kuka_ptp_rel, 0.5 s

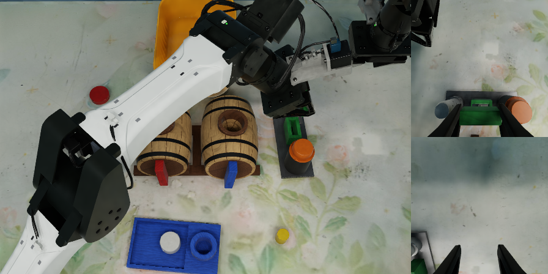R joints 2 137 127 -70 -1 0, 508 -291 84, 17 2 -98, 3 -100 -1, 44. L joints -42 146 140 -52 27 36, 398 -161 123, 5 -66 -75, -100 -7 0, 44. Camera 11 4 730, 46 0 -89, 0 -100 0

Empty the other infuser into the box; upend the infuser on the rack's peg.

R: PTP_REL {A1 0.14, A2 -0.16, A3 -0.64, A4 0.46, A5 -0.11, A6 0.02}
R: GRIP(43.5)
L: PTP_REL {A1 0.03, A2 0.40, A3 0.97, A4 -0.93, A5 0.17, A6 0.15}
L: GRIP(0.0)
